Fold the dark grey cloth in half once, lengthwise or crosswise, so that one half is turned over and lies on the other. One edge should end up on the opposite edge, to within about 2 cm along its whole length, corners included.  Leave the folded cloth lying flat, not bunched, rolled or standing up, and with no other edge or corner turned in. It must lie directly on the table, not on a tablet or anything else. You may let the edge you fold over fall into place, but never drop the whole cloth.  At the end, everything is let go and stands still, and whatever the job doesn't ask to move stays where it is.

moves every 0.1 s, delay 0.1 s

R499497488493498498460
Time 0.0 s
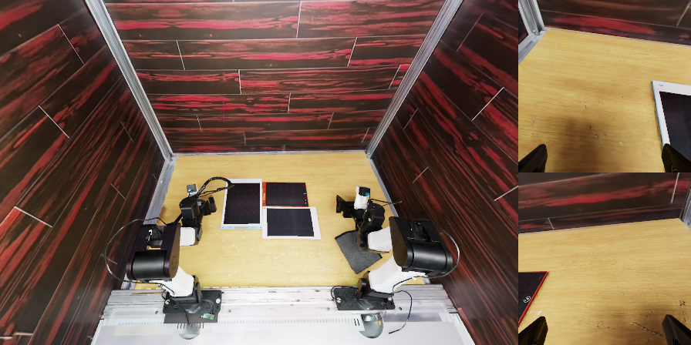C551 R599702380492528596599511505095 L436705381491543590599492514096

R497494476486496496460
R497490467480494494460
R496497462475493494478
R495513459469493494487
R493522454465492495500
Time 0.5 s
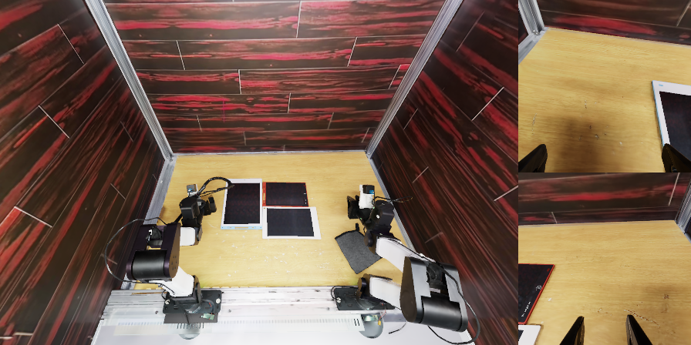C551 R600693372491538592600505507035 L436705381491543590599492514096

R492523451465492495500
R493518451466492495500
R493515451468491494500
R494514450469492494500
R495514450470492493500
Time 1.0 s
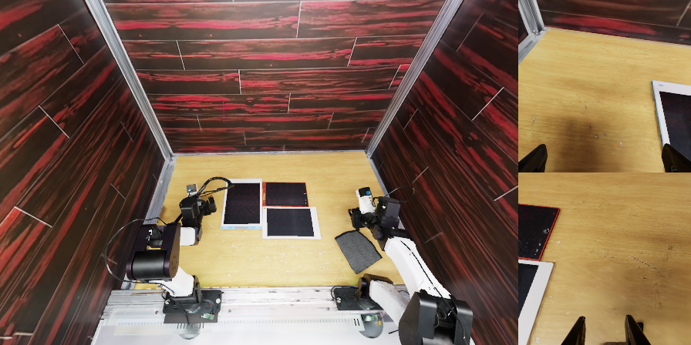C551 R598696358488569571599502515034 L436705381491543590599492514096

R495513450471492493500
R496512450472492493500
R495512451473492493500
R495513454474492493500
R496512459477493494500
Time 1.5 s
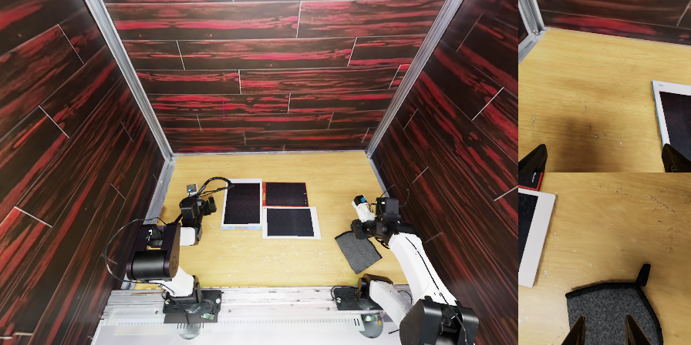C551 R597701342490589544598500522034 L436705381491543590599492514096

R497510465480494495500
R499505475487496496500
R499502480489496497500
R499501484491496497500
R498501485491496497500
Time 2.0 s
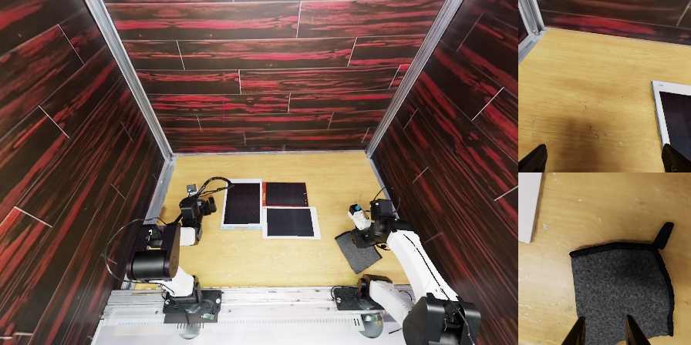C551 R596705332493597525596500527034 L436705381491543590599492514096

R498500486492496498500
R498500487493497498500
R499499487493497498500
R498500487493497498500
R498500489494497499500
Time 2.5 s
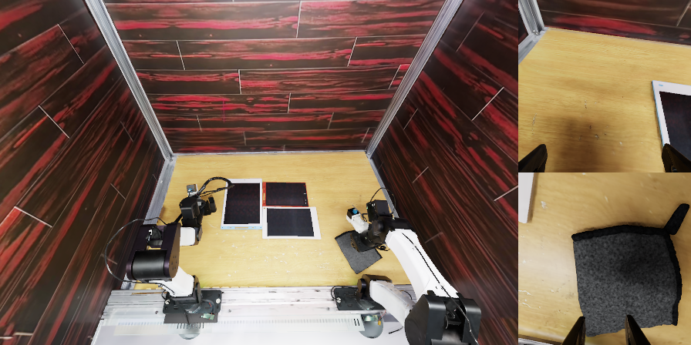C551 R596707328495598517596499529034 L436705381491543590599492514096

R498498492495498499500
R499498494496498499500
R499497495497498500500
R499496496
R499496496
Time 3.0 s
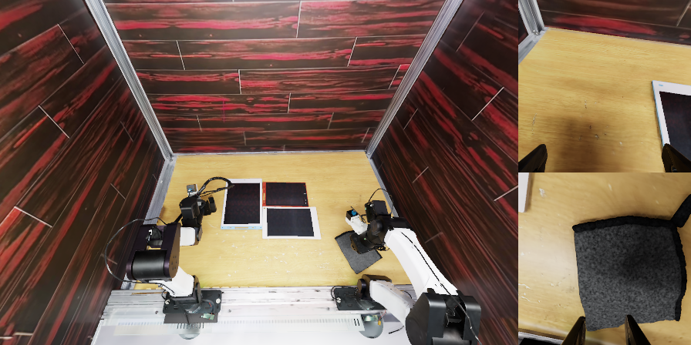C551 R596707327496599514595499531034 L436705381491543590599492514096

R499497497
R499498498
hold
hold
hold
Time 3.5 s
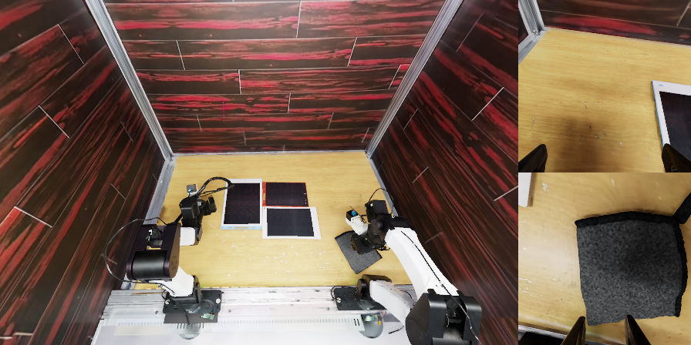C551 R596707326496599512595500532034 L436705381491543590599492514096

hold
R492510501
R484521501
R486521501
R487525500500503500500
R489523503501504499500
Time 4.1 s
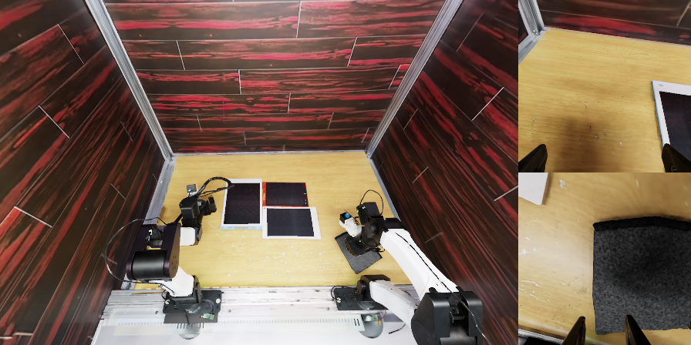C551 R591710325495599511593501536034 L436705381491543590599492514096

R488525502501503499500
R493519502501504499500
R499517503502505499500
R501516503502505499500
R502518500501504499500
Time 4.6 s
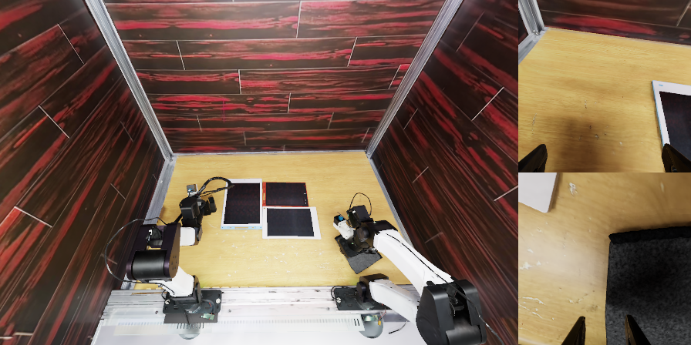C551 R587717326494599512593501536034 L436705381491543590599492514096

R501517500
R501514500
R501514500
R502514499
R502516499
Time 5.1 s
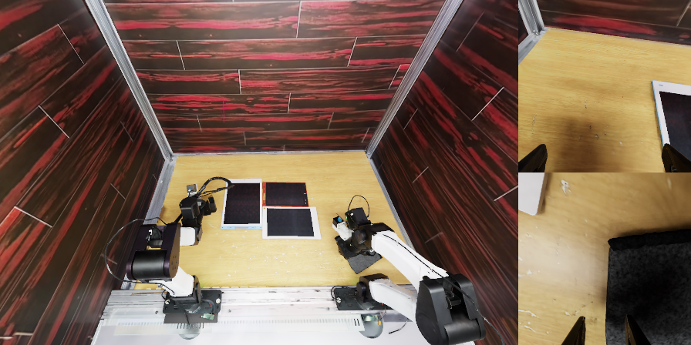C551 R587720326495599513594501535034 L436705381491543590599492514096

R502513499
R502510499
R502507499
R502506498
R502507497
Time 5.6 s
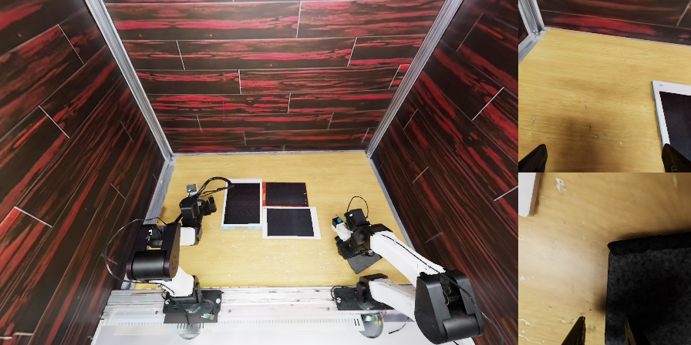C551 R587722327495599513594501535034 L436705381491543590599492514096

R502507497
R502505497
R502504497
R502503497
R502503496
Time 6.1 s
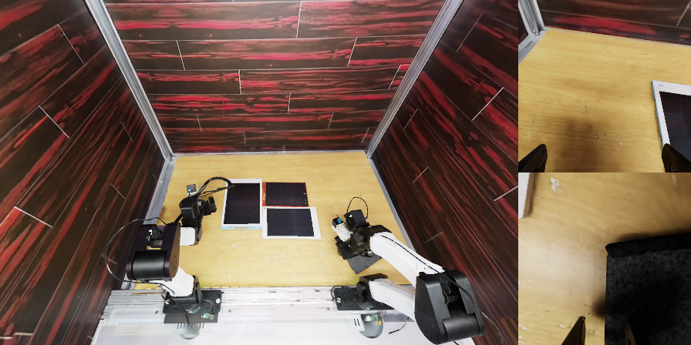C551 R587723327495599514594500533034 L436705381491543590599492514096

R502502496
R501502496
R501501497
R501501497
R501501497
R501501497
R501501497
R500500498
hold
R500500499499500500467
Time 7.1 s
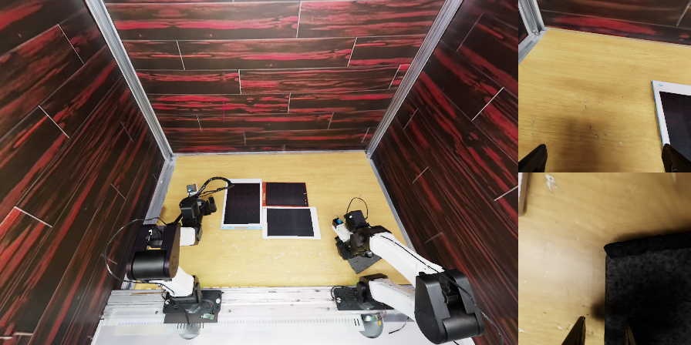C551 R587723327496599514594499533034 L436705381491543590599492514096

R500500499499500500467
R498499499499499502487
R498498501500499501493
R498498501501499501493
R498498501501499501493
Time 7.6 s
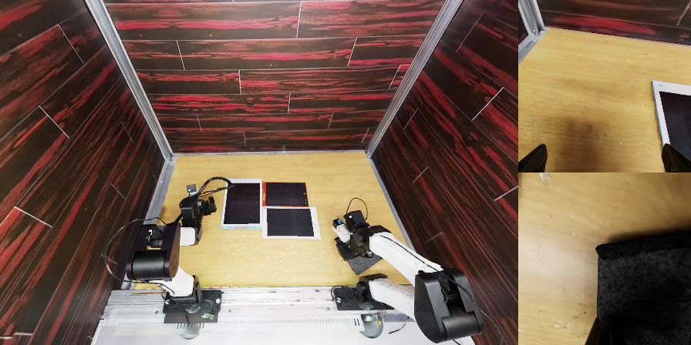C551 R588724326497599513594499533008 L436705381491543590599492514096

R499483502501500502493
R500468502500500503493
R504457505500499505493
R508453510501499506493
R516458510500498507493
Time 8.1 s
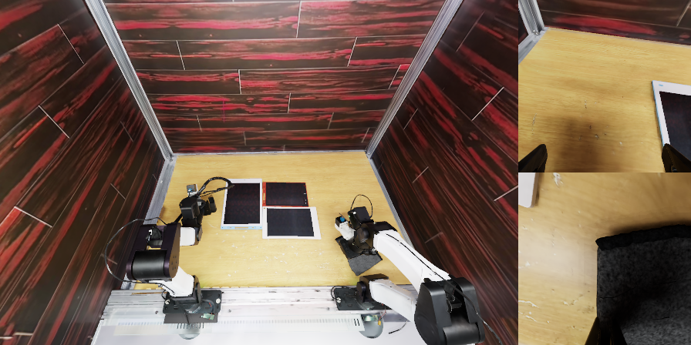C551 R589716325495599510595502531008 L436705381491543590599492514096

R521464509499497509493
R528473511498495510493
R531480514498493511493
R532491516499492512493
R534499518501492512493
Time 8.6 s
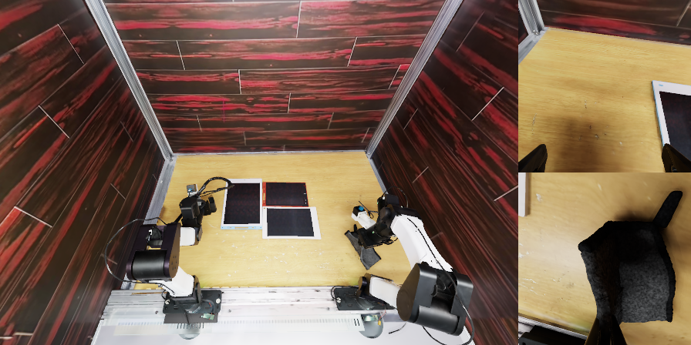C551 R601706329484599505596514525008 L436705381491543590599492514096

R531508518502492511493
R527511518503492510493
R520509517505492507493
R518509517506494505493
R516508516506495503493
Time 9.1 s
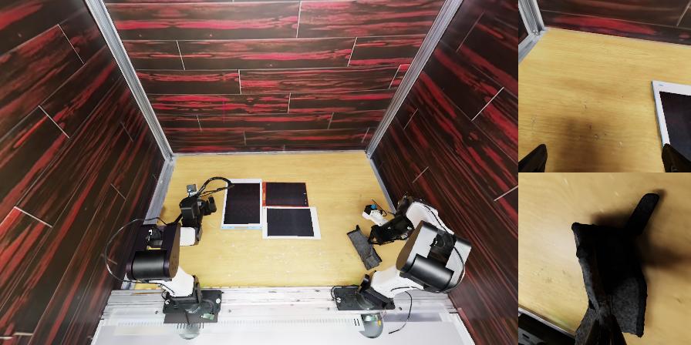C551 R612711332469595498591530527008 L436705381491543590599492514096

R515508516506497502493
R514506515506497502493
R512503515506498501493
R511503514506498500493
R511503514505499500493
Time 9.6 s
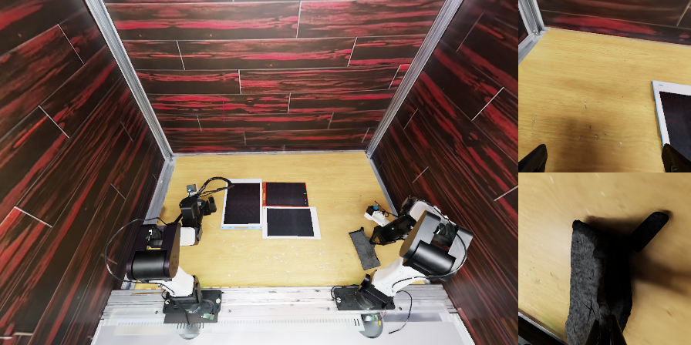C551 R615715333465594497589535529008 L436705381491543590599492514096

R511504514505499500493
R512505514505500500493
R511504513505499500493
R510502512505499499493
R508500512505499499493
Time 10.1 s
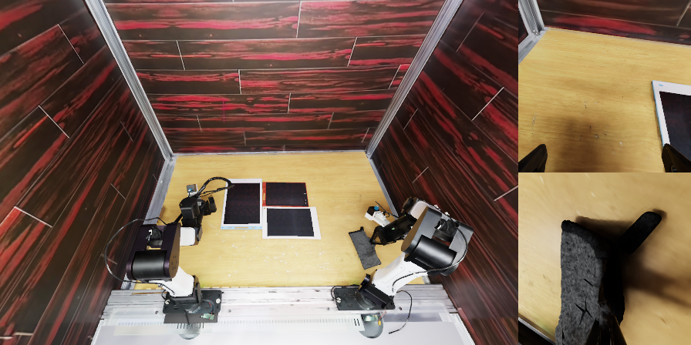C551 R617717334463593497588537529008 L436705381491543590599492514096

R508499511505500499493
R508499511505500499493
R508499511505500498493
R506499510504500498493
R504500507503500499493
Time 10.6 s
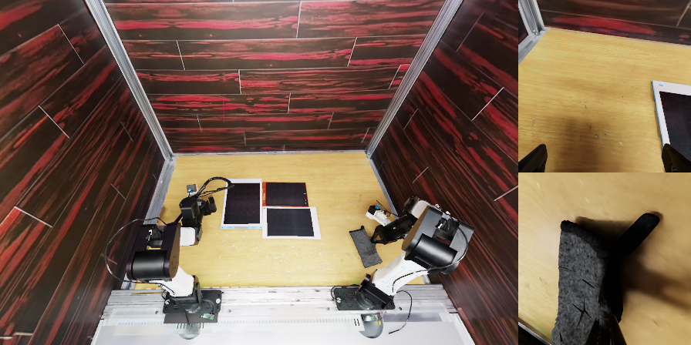C551 R618717336463593499588535530008 L436705381491543590599492514096

R502500504
hold
hold
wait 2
R500500499500500500514
R500500499500500500512
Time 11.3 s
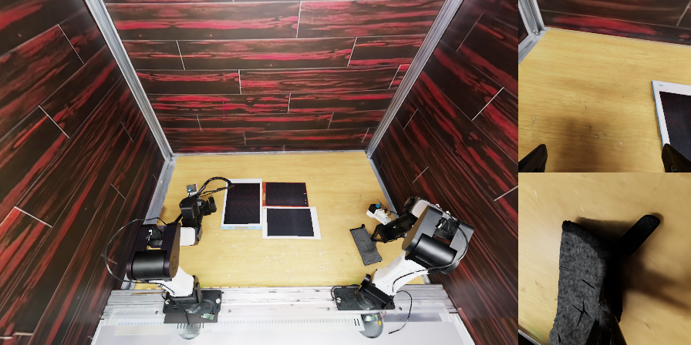C551 R619717337464593501589534531009 L436705381491543590599492514096

R500500499500500500509
R498499498
R504498500
R510497502
R516489504501500494500
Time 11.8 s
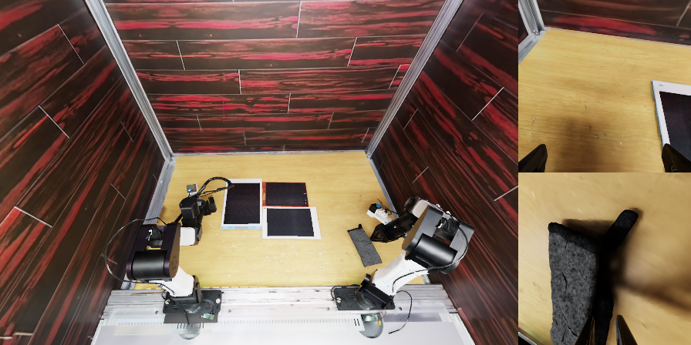C551 R620717338464593503589533532020 L436705381491543590599492514096

R517483503503499488500
R512472500503499483500
R511462500505499480500
R505455498505500479500
R498453496503501481500
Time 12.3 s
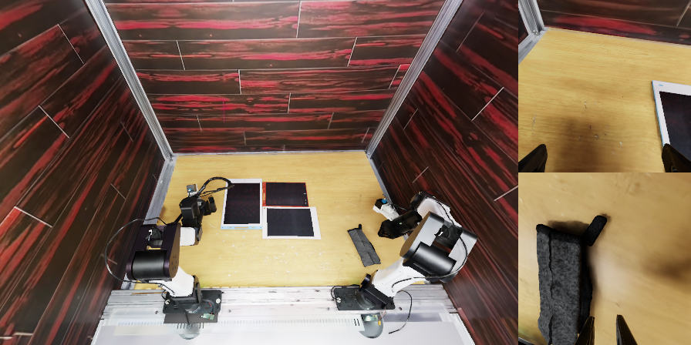C551 R625708340479597510593517534020 L436705381491543590599492514096

R496468493500502487500
R498483493498503493500
R500496493496503497500
R500499495497502498500
R501498497498502498500
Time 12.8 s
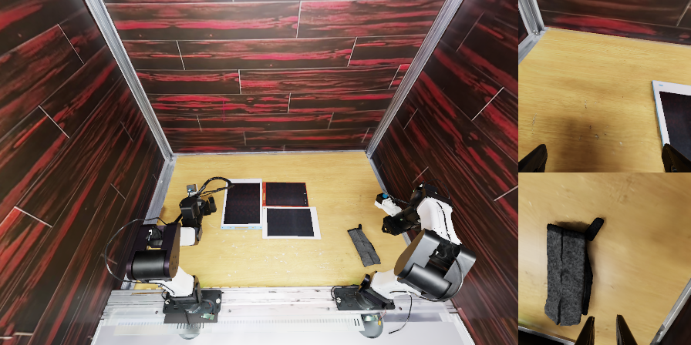C551 R624699339490599513594505535020 L436705381491543590599492514096

R501498498499501498500
R501498499
hold
R500498500
R500498500
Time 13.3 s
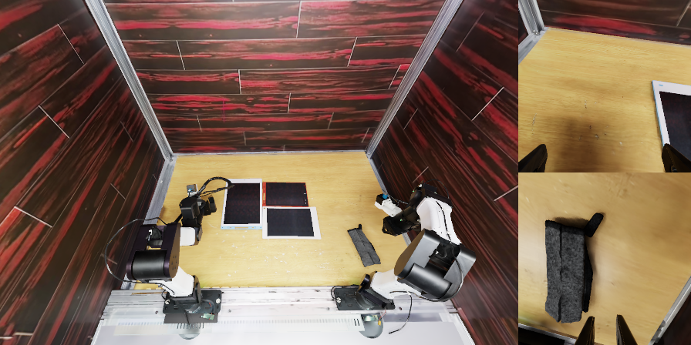C551 R625699339491599511594505533020 L436705381491543590599492514096

R500498501
hold
hold
hold
hold
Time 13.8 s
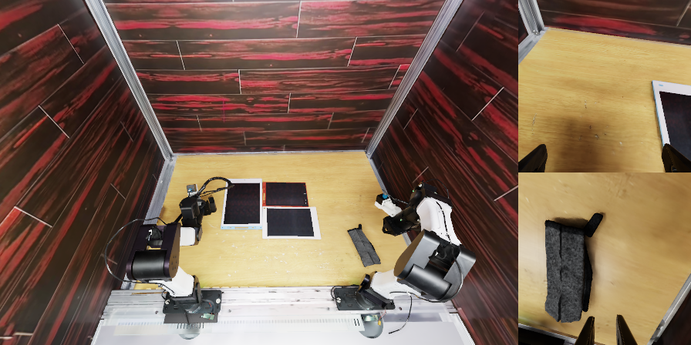C551 R625699339492599511594504533020 L436705381491543590599492514096

hold
hold
hold
hold
hold
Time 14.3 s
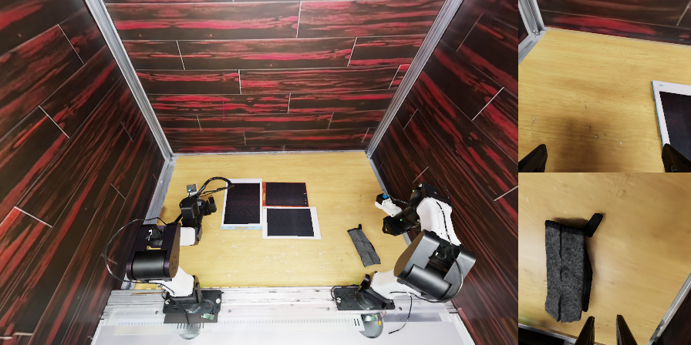C551 R625699339492599511594504533020 L436705381491543590599492514096

hold
hold
hold
hold
hold
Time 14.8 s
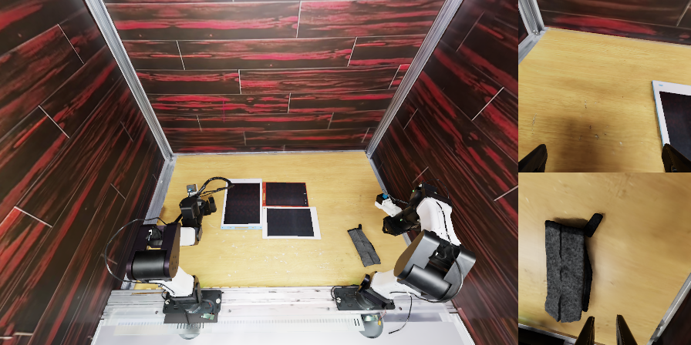C551 R625699339492599511594504533020 L436705381491543590599492514096

done
